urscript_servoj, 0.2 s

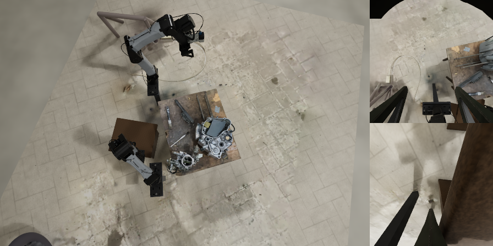R joints 127 133 32 8 -2 -45, -126 -187 264, 0 -7 -100, 14 99 -7, 0. L joints 12 76 99 -84 7 11, 272 379 759, 49 -2 -87, -2 -100 1, 92. Camera 180 -331 1798, 2 25 -97, 100 -7 0
servoj([2.2205, 2.3180, 0.5564, 0.1382, -0.0429, -0.7786]) # right
rq_move(255) # right
servoj([0.2086, 1.3248, 1.7223, -1.4664, 0.1179, 0.1984]) # left
rq_move(0) # left

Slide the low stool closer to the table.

servoj([2.1962, 2.3009, 0.5819, 0.1339, -0.0076, -0.7831]) # right
